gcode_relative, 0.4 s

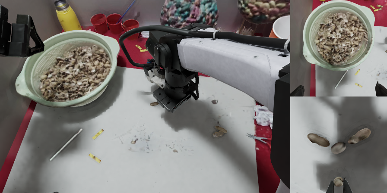R 302 -34 37, -1 -1 -100, 70 -72 0, 11. L 280 271 296, 46 0 -89, -2 -100 -1, 92. Camera 51 5 551, 48 7 -88, 8 -100 -4

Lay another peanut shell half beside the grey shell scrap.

T1 G91 G1 X-0.3 Y-0.6 Z-11.1 A0.1 B0.1 C0.7 S6.2
